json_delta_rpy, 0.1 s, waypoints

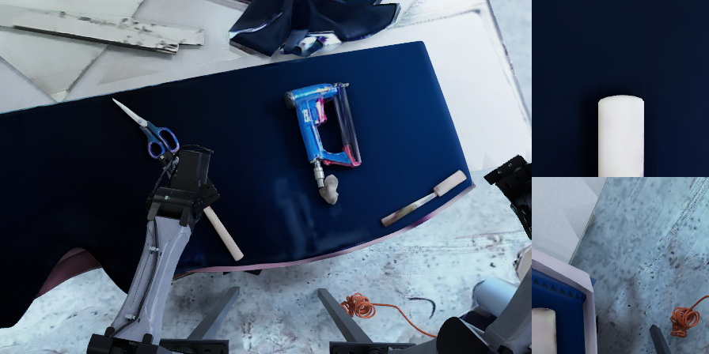R 386 -461 238, 19 -29 -94, -82 -57 1, 91. L 397 199 104, 20 13 -97, 56 -83 0, 50. Camera 304 3 931, 16 4 -99, 1 -100 -3

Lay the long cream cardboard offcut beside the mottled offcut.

{"right": {"position": {"x": 0.1, "y": 0.1, "z": 0.8}, "rotation": {"roll": -0.2, "pitch": 0.2, "yaw": -0.1}, "grip": 1.00}, "left": {"position": {"x": -2.8, "y": -0.9, "z": -5.8}, "rotation": {"roll": 0.4, "pitch": 0.8, "yaw": -0.1}, "grip": 0.50}}
